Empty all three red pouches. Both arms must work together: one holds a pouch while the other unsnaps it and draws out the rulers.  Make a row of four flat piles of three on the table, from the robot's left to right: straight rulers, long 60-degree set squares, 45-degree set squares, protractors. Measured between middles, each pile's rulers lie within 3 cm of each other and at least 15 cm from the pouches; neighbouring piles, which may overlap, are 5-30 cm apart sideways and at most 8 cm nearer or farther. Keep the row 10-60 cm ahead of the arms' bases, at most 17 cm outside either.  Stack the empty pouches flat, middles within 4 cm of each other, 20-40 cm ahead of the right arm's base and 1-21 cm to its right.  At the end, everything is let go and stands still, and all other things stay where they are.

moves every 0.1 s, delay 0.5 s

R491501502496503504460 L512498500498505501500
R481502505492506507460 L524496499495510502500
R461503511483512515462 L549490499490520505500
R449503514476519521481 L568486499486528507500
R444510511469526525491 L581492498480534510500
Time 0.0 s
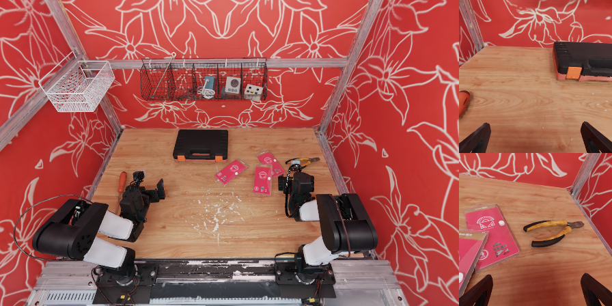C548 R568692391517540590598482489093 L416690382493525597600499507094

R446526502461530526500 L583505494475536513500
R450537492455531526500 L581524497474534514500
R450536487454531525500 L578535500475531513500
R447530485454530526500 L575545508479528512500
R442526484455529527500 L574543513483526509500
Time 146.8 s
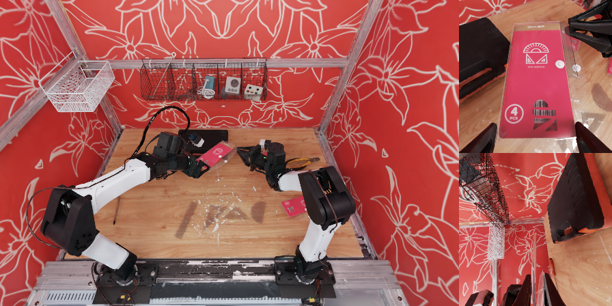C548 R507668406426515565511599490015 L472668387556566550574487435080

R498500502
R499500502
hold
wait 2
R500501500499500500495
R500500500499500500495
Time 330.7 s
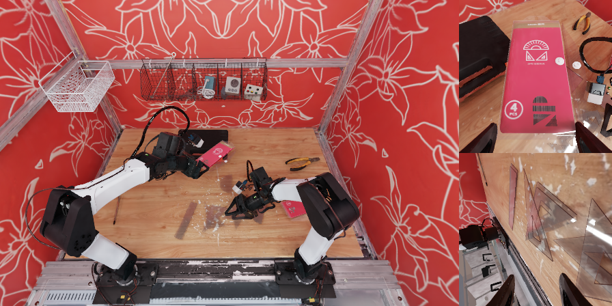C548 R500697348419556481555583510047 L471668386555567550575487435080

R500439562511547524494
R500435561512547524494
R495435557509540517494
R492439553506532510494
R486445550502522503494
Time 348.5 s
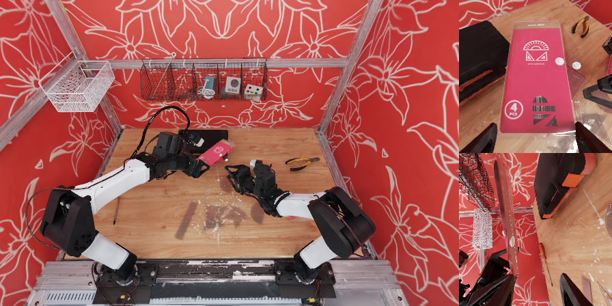C548 R497674380428525564518597483048 L472667387556565551574488434080

R496482504504500506494 L500502500
R497481505504500506494
R498480505505500506494
R498479505505500505494
R498479504505500505494
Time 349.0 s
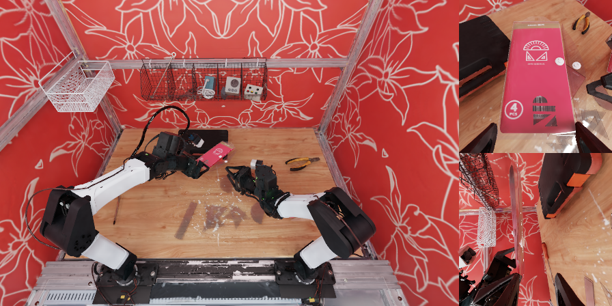C548 R497672380427521565516598486037 L471668386555567550575487435080

R498481504504500505494
R499485502503500504494
R499490501502500503500
R499495499
R500496499
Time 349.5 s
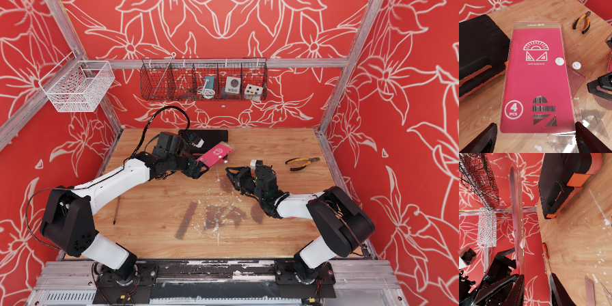C548 R497672380427520565515598487027 L471668386555567550575487435080

R500498500
hold
hold
hold
R500499500500499499508
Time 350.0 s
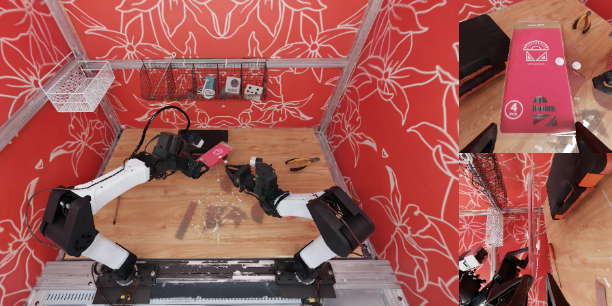C548 R496668381426515566511599489020 L471668386555567550575487435080

R500499500499500498508
R499501501497500497505
R500505501495500495500
R499510503494500494500
R497513503493500493500
R493514507494500494500
R489516510495500494500
R487519513496500495500
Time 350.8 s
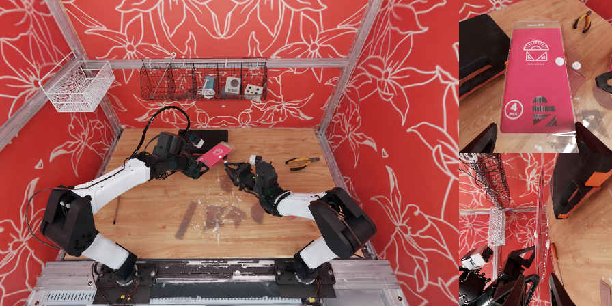C548 R496666381426514565510599490027 L471669386555567550575487435080

R485524513495500495500
R489524509496500495500
R493522505497501496500
R498524502497501496500 L501498500
R499527500497501496500 L501498499
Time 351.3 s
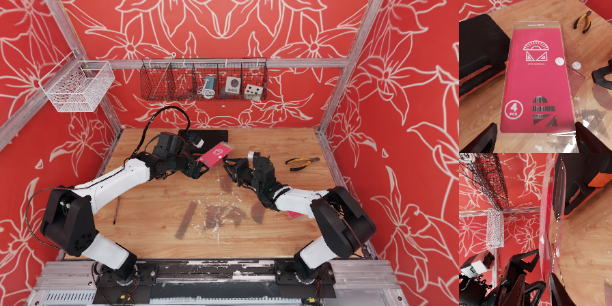C548 R493664384426518565512598487027 L471669386555567550575487435080

R500528500496501495500 L501498499
R501530499496501495500 L502498499
R502530497495501495500 L502498499
R504530496495501495500 L502498499
R507531493495501494500 L501498499
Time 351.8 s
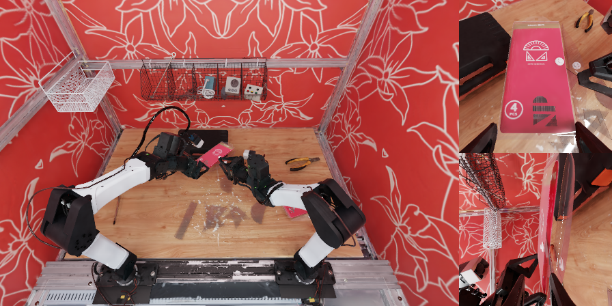C548 R490665387425518564513598487027 L471669387554568550575488435080

R509531491494501494500 L501498500
R511532489494501494500
R513532488493501493500 L501498500
R511532489493501493500 L500498501
R509531491492501493500 L500497502
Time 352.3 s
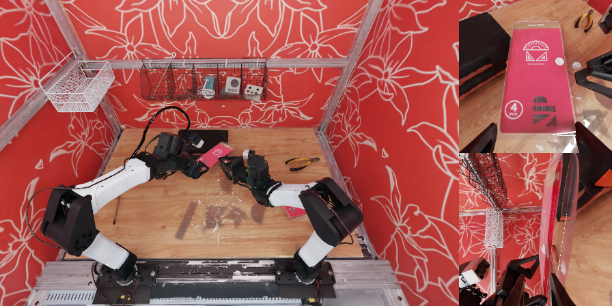C548 R490665387425516564511599489027 L471669386554568550575488435080

R507526494492501493500 L499498502
R507522495492501493500 L499498502
R511518492493501493500 L500498502
R514515489493501493500
R517515487496501496495
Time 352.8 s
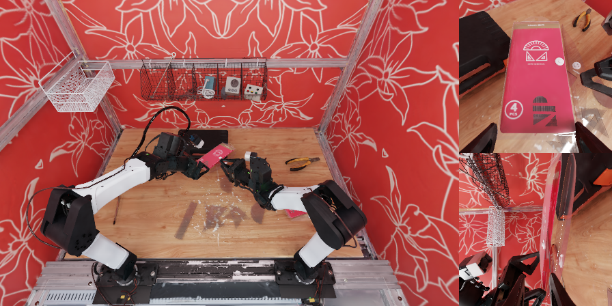C548 R491665385425514564511599490027 L471669386555568549574487435080

R518516485499501499495 L497502498
R514518488500500500494 L497503497
R508513493501500502500 L497504497
R503506497 L498504497
R502505499 L498503497
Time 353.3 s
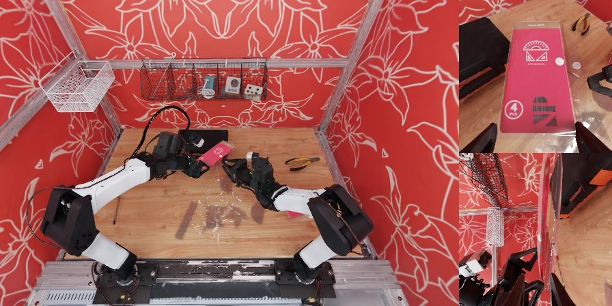C548 R493664383425517564512599488027 L472668387556566550574487434080

R502509499 L498503498
R503513499 L498502499
R503515499497501498500
R502514499497501498500
R501511500
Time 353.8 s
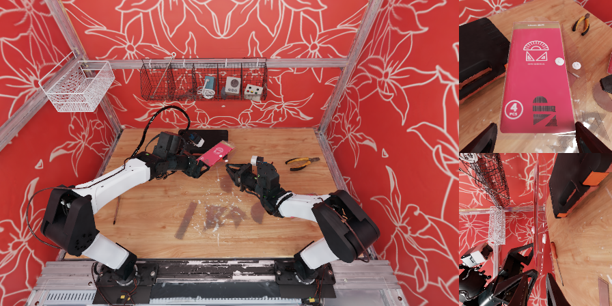C548 R497665380425514565510599490020 L472668387556566550574487434080

R501506500
R501502500
hold
hold
hold
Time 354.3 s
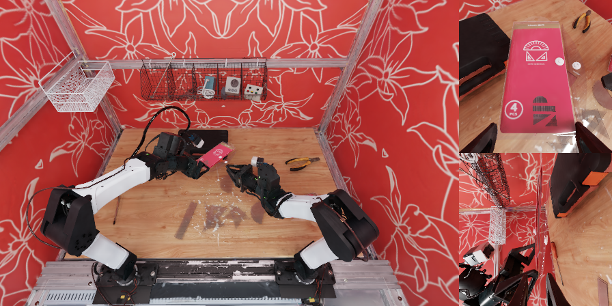C548 R497667380425514565510599490020 L471669386555568549575487435080

R500500501500500499519
R500500501499500498519
R499500502497500497511
R499500502496500495500
R498497503496500495500
R497493504497500495500
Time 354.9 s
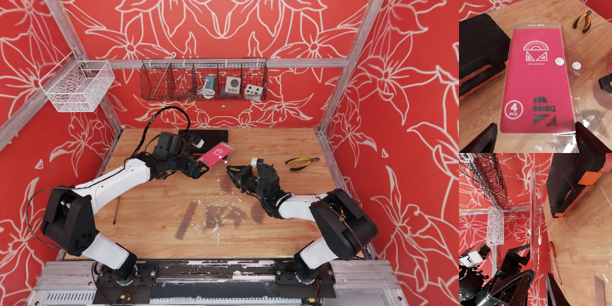C548 R497668380425515565510599489025 L471669386555568549575487435080

R497493504498500495500
R498494504498500495500
R495496507499500496500
R491496509500499497500
R485497515
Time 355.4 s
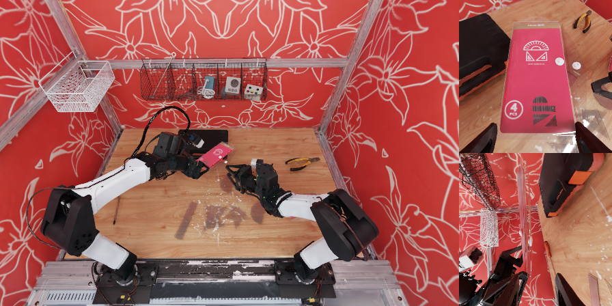C548 R497670380426522564514598483039 L471669386555568549575487435080

R479502518
R480504515
R484501512
R490498508503500500500
R493498506504500500500
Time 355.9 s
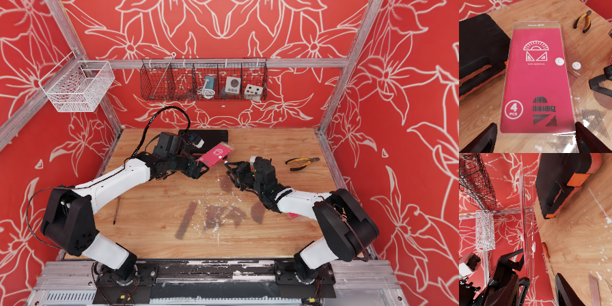C548 R496669383427526563517597480039 L471669386555568549575487435080

R495500503504500500500
R496503502503500500500
R497504501503499500500
R498505499
R500505497
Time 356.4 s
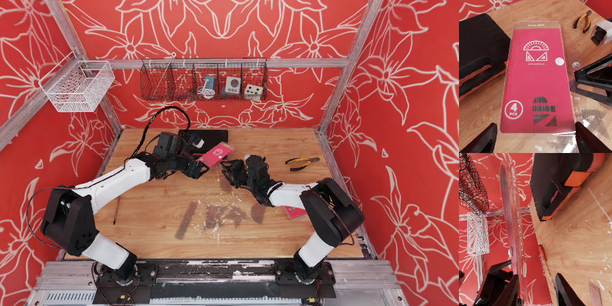C548 R491673387428529562519596478039 L471669386555568549575487435080

R502504495
R504504493
R505504492
R505502493
R503496495
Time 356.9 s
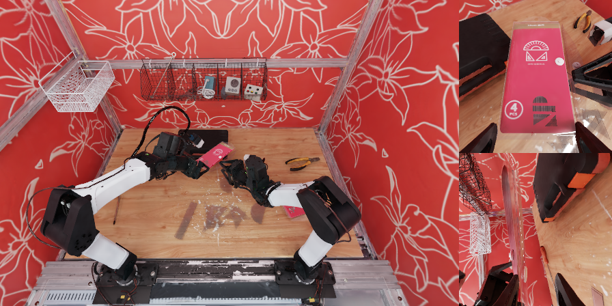C548 R491673387427526564518596480039 L471669386555568550575487435080

R500489497
R500485498
R496485501
R493484505
R491486507
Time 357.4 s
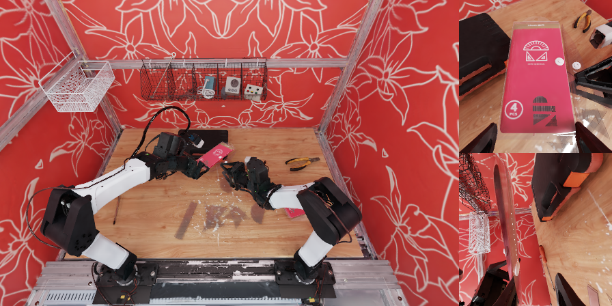C548 R492675386427527563518596480039 L471669386555568549575487435080

R491490508
R493495505
R494499503
R495501502
R495500502
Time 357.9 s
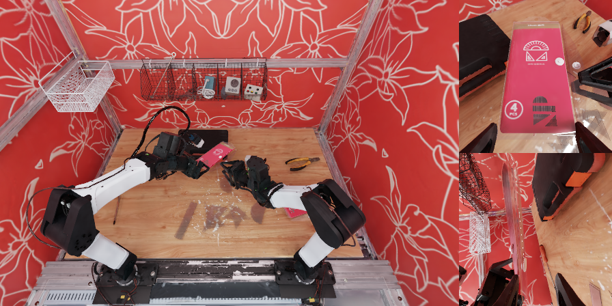C548 R492672386428527563518596479039 L471669386555567550575487435080

R495499502
R496499501
R498499500
hold
hold
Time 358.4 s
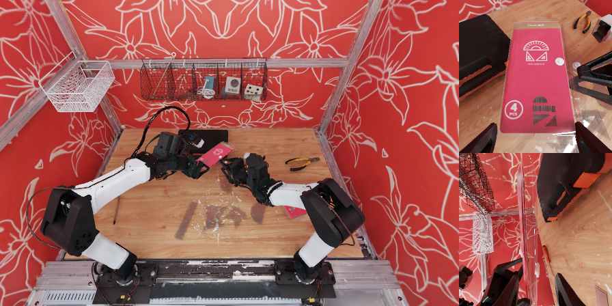C548 R491670387427526564518596480039 L471669386555567550575487435080

hold
hold
hold
R503499497
R507498493
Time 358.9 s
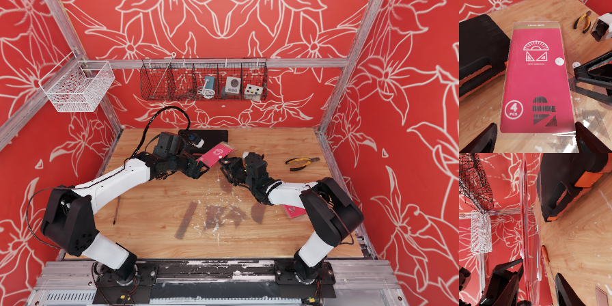C548 R490670388427527563519596481039 L471669386555567550575487435080

R514496487
R521494481500500499500
R521490482498500498495
R516487488497500496495
R510490494494500494494
R505491497493500493494
R504489499493500493494
R504489498493500493494
R502493499494500494494
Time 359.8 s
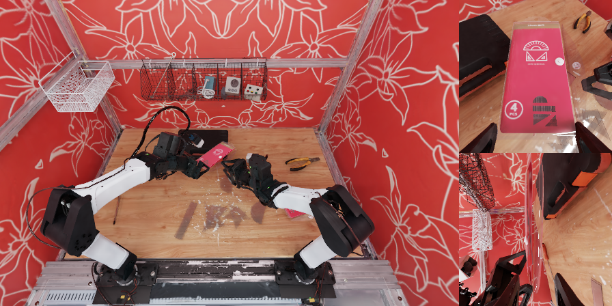C548 R494667383428528563521596481035 L471669386555567550575487435080

R500497501496500496494
R497502505497501497494
R493506509498501498494
R492508509498501499494
R494507506
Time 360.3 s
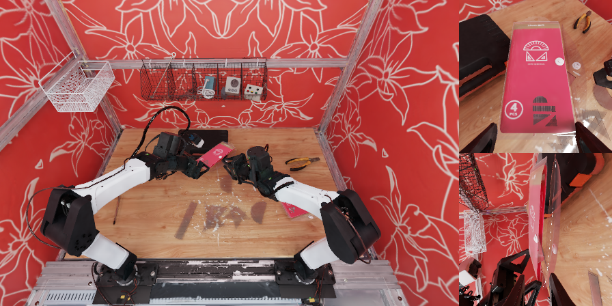C548 R493663384430539560528592474025 L471669386555567550575487435080

R498505503
R500504502
R501505502
R501507501
R502509500
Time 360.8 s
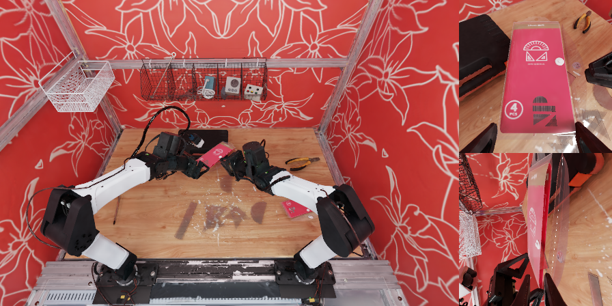C548 R491665386431543558531590471016 L471669386555567550575487435080

R503508499
R503506499
R503505499
R503505499
R503506499
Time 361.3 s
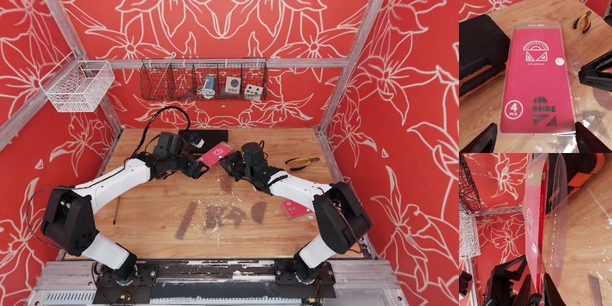C548 R490666387431542559531591472015 L471669386555567550575487435080

R502504499
R502503500
R502502500
R501502500
R501502500
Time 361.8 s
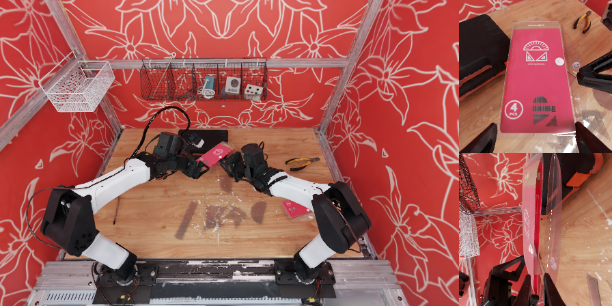C548 R490667387431542559531591472015 L471669386555567550575487435080

R501502499
R501502499
R501502499
R501502499
R501502499
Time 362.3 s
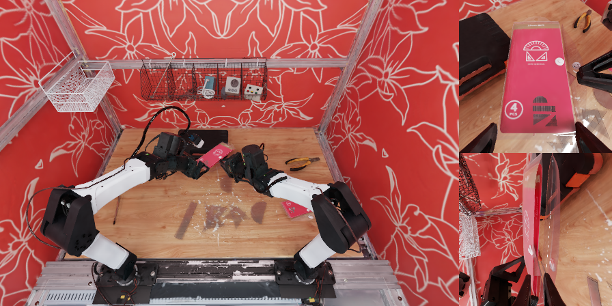C548 R491667387431541559530591472015 L471669386555568549575487435080

R501502499
hold
R500502500
R500503500
R500504500
R499504501
R497504502
R495505504
R494505505
R493505506
R494504505
R495503504 L501498500
R496503503 L501498501
R496503503 L501498501
R497503503 L502498500
R498502501 L502498500
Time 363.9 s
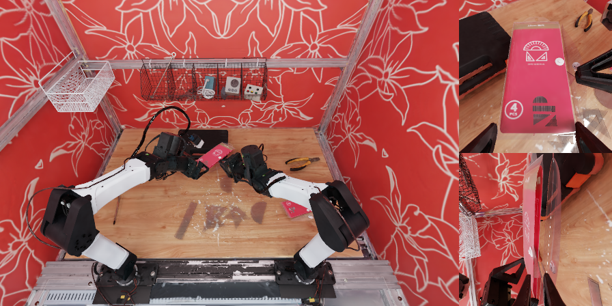C548 R490668388431540560529591472015 L471669386554568549575488435080

R499502500 L502498500
R500502499 L501498501
L501498500
L501498500
L502498500
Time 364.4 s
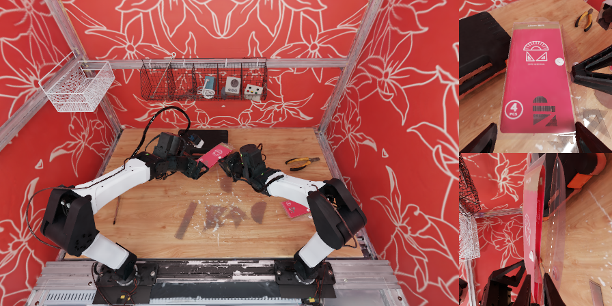C548 R489668389431541560530591472015 L471669386554568549575488435080

L501498500
L501498500
L501498500
L501498500
R500501499501500501500 L501498500
R500501499502500502500 L501498500
R500501499505500505495
R500502499507500508495
R500501499509500510500
R500500499509500511500
R501500499509500511500
R501500499508500510500
R501501499506499507500
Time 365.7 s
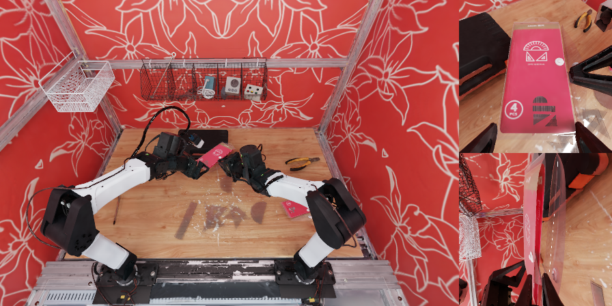C548 R489668389430538561528592474011 L471669386554568549575487435080

R501501499504499505500
R502502499502499503500
R502503498
R502503498
R502503498
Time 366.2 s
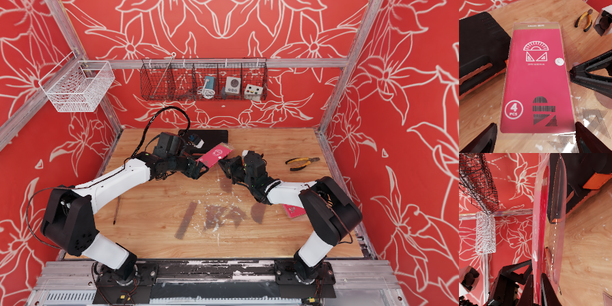C548 R489668389427523565516597484009 L471669386554568549575487435080

R502503498
R500503498
R500504498
R500504498
R500504498
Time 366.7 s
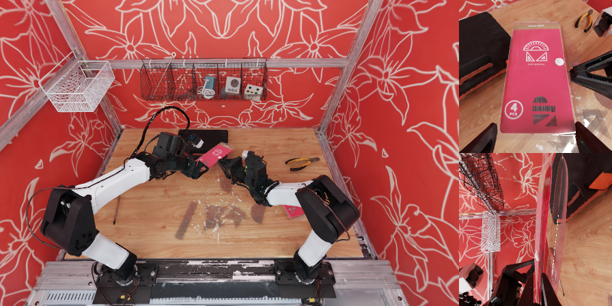C548 R489668389427518566513598487009 L471669386554568549575487435080

R500504499
R500504499
R500503499
R500504499
R501503500499500499495
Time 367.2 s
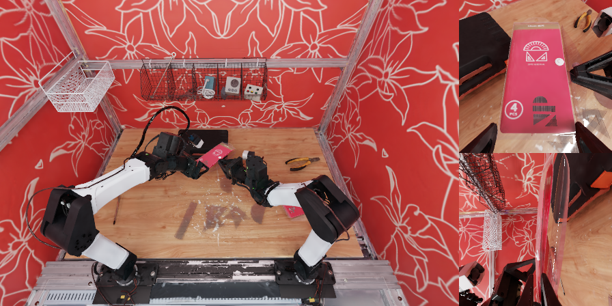C548 R489668389426517565512599488009 L471669386555568549575487435080

R501503500499500499495
R500502500499500499496
hold
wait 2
R500500501500501499507
R500500501
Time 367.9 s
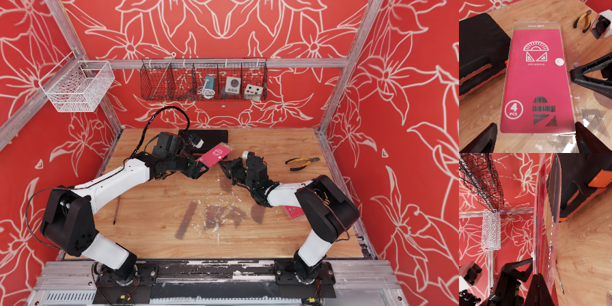C548 R489668388426518565512598487001 L471669386555568549575487435080

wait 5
R502499500
R503499499
R506498497
R508498495
R510498493
R511498491
R510498492 L498500502
R509497493 L498500503
R507498495 L498501503
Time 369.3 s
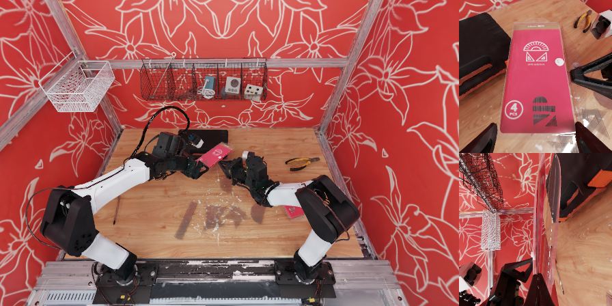C548 R489668388426518565512598486001 L471669386555568549575487435080

R505498496 L497501503
R504498497 L497501503
R504498497 L497501502
R504498497 L498501502
R504498497 L498501502
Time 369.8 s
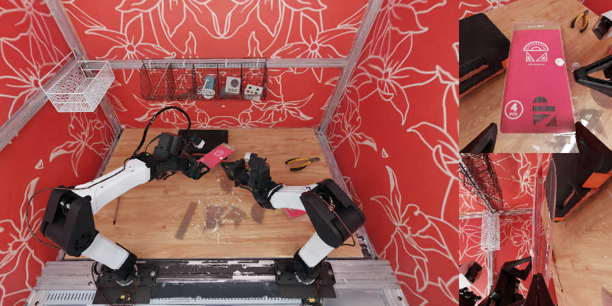C548 R492668386427519565513598486001 L472669385556567548574486434080

R503498498 L498501502
R501498499
R500498499
R500498499
R500498500
R500498500
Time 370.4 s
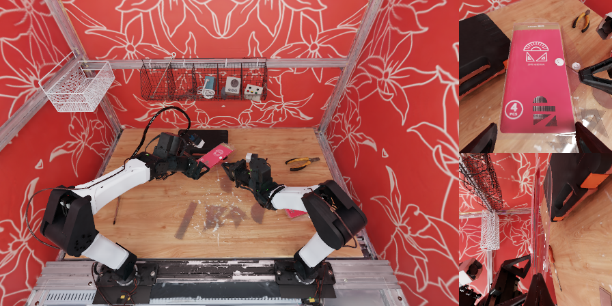C548 R493668386426520565513598486001 L472669386555568549574487434080

R500498500
R499498500
R499498500
R499498500
R499498500
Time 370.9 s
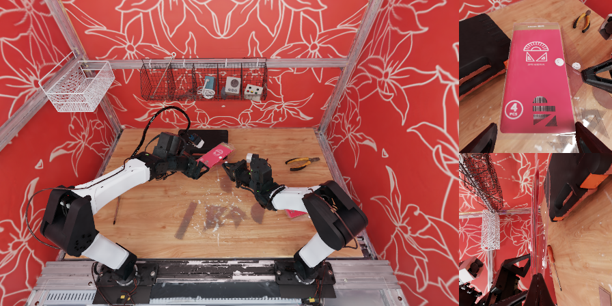C548 R493668385426519565513598486001 L471669386555567549575487435080

R499498500
R499498500
R500498501500499501514
R500498501500499501509
hold
R500500500
R499494502 L501506494
R497486505505501503500 L499516488494501502490
R495485507505501503500 L499518487493501503490
R493485508505501503500 L498517487493501503490
R492485510505501503500 L497515489494501503490
R492482511506501504500 L498511492496501502490
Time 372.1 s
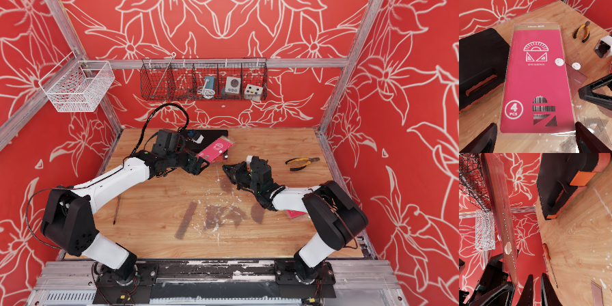C548 R493672384426524563516597482010 L472664389556563554575489435080

R493481509506501504500 L500506495
R494481508506501504500 L501501498
R494480507506501504500 L501498499
R494480507506501504500 L502498500
R494480507506501504500 L501498500
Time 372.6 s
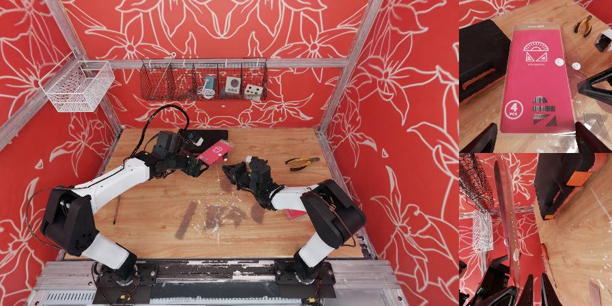C548 R493673385426525563517597481010 L471668388555566551575488435080

R495480507506501504500 L501498500
R496482506506501504500 L501498500
R497487503505501503500 L501498500
R498491502503500502500
R498493501
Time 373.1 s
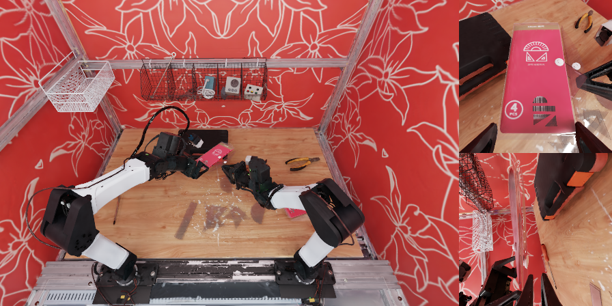C548 R492673386426525563517597481010 L471669387554568550575487435080

R500497501
hold
R501504499
R501504499
R501504499
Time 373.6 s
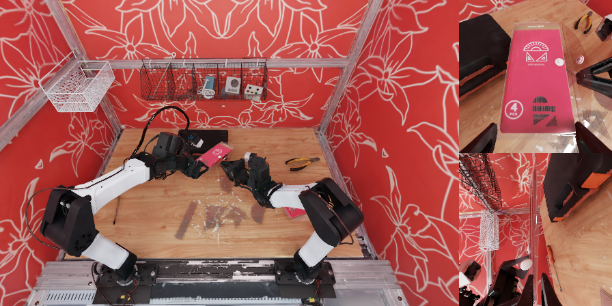C548 R491668387426519564513598486010 L471669387554567550575487435080

R501504499
R501504499
R501504499
R501504499
R501504499
R501504499499500500495
R501503499499500500495
R501503499499500500495
R500503499
R500503499
R500503499
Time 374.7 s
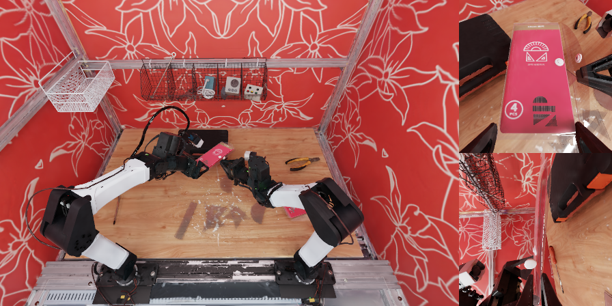C548 R491667387426518565513598487007 L471669386555567550575487435080

R501503499499500500507
R500502500
hold
hold
hold
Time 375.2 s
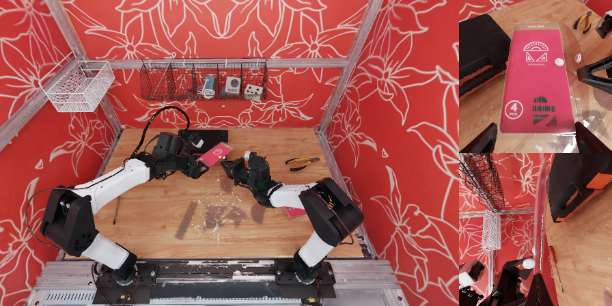C548 R491668387426518565513598487000 L471669386555567550575487435080

hold
hold
R502498498501500500490
R505497496
R511497494501500500540
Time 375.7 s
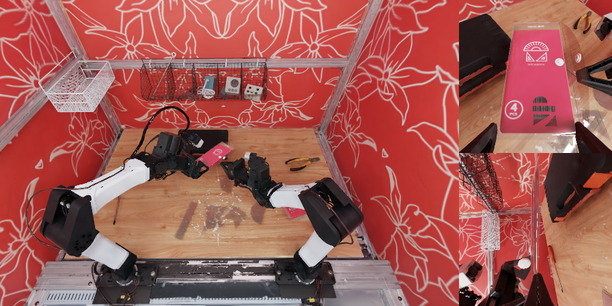C548 R491668387426519564513598486000 L471669386555567550575487435080

R516494493502500501540
R522488497503500503539
R524485501505500504515
R520485503505499504507
R515485502506499504500
R508484502506498503500
R504484502506498503500
R501485504505498502500
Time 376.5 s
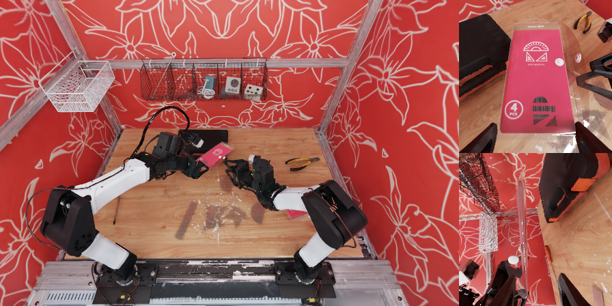C548 R496671386427521565513598483049 L471669386555567550575487435080

R499486506505499502500
R494488511505499502500
R488489516505499502500
R488488516505499502500
R489486513505500502500
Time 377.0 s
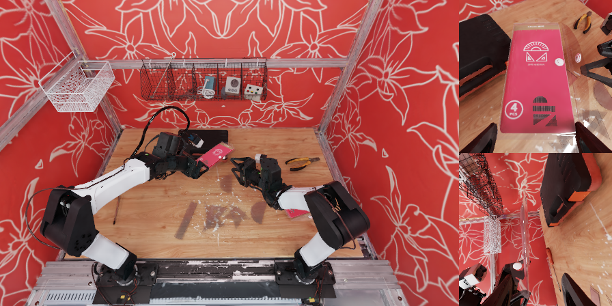C548 R502671388427519565511598483053 L471669386555567550575487435080

R493484508505500502500
R494484505505500502500
R496486504505500502500
R496487503505500502500
R496487503504500501500
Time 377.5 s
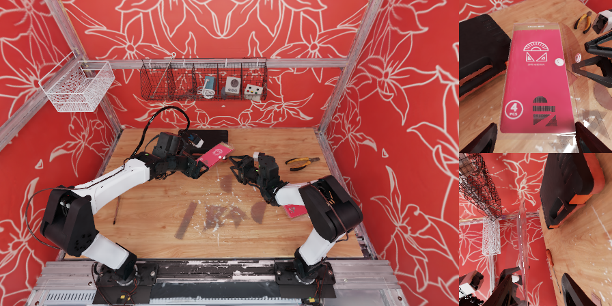C548 R500672392426519565511598483053 L471669386555567550575487435080

R496488503504500501500
R497489503504500501500
R499492502
R500496501
R500497501
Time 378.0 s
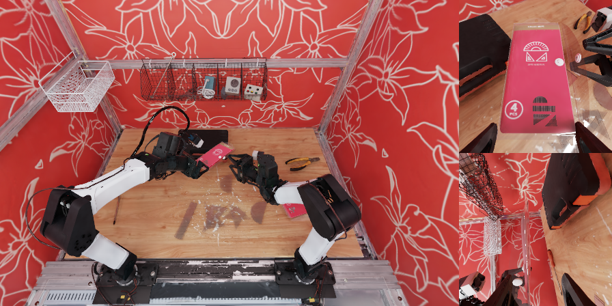C548 R499671392426518565510598484053 L471669386555567550575487435080

R500498501
hold
hold
hold
hold
